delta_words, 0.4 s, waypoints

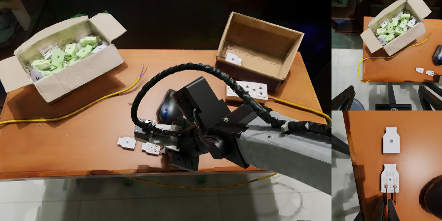R 11 526 164, -49 86 9, 17 0 98, 8. L -279 250 211, -1 89 45, 100 -1 5, 93. Camera 553, 2 89 46, 100 -2 0

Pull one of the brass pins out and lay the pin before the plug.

R down 8 tipright 1 close 1 L right 0
